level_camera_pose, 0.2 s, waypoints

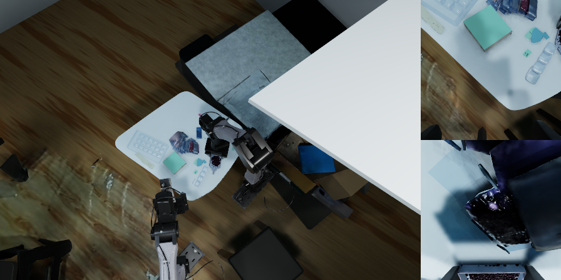R 25 1353 339, -3 96 -26, 98 -2 -19, 54. L -153 1205 134, -2 82 57, 98 -8 16, 79. Camera 1368, 0 96 29, 100 0 0
R506838335497596474598498481054 L462801284498582557598492516079

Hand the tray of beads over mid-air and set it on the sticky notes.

R506835335497597474598498481050 L465802288499579561599492512078
